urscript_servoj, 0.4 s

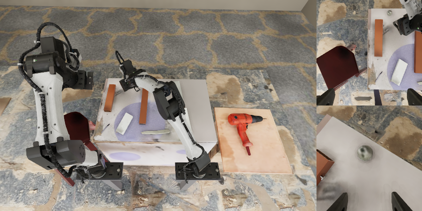R joints 37 142 119 -31 2 4, 496 140 193, 49 33 -81, 55 -84 -1, 58. L joints 13 77 99 -84 6 12, 274 279 458, 47 1 -88, 0 -100 -1, 94. Camera -186 -30 1007, 55 -1 -84, 0 -100 2
servoj([0.6478, 2.4774, 2.0746, -0.5399, 0.0327, 0.0657]) # right
rq_move(98) # right
servoj([0.2333, 1.3439, 1.7307, -1.4711, 0.0975, 0.2114]) # left
rq_move(0) # left

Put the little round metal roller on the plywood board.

servoj([0.6475, 2.5105, 2.1348, -0.4370, 0.0063, 0.0084]) # right
rq_move(95) # right
